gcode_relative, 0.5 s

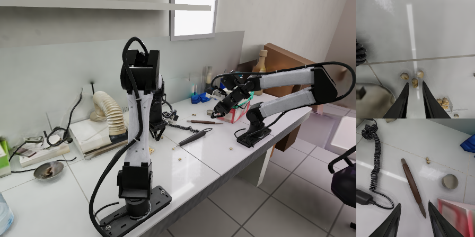R 196 -250 67, 59 18 -78, 36 -93 6, 49. L 277 54 14, -2 1 -100, -100 8 2, 24. Camera -350 476 519, 66 -58 -48, -65 -76 2

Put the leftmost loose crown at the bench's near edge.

T1 G91 G1 X0.0 Y0.0 Z0.0 A0.0 B0.0 C0.0 S48.4
T2 G91 G1 X0.1 Y-0.2 Z0.9 A-0.1 B-0.1 C0.0 S2.3
